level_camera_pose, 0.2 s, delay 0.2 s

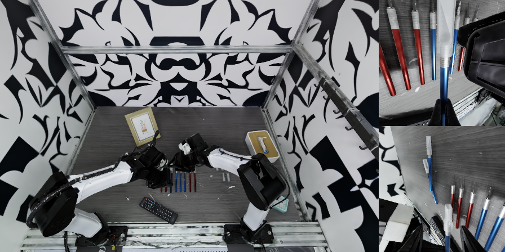R -66 795 390, -77 64 -1, 64 77 1, 46. L -79 811 311, 53 85 0, 85 -53 3, 7. Camera 885, 1 78 63, 100 -1 0
R484699347423564499564577501046 L480703328553585500585447503007

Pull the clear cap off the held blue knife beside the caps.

R482704347424565499565576500046 L482700328556583501583444502000
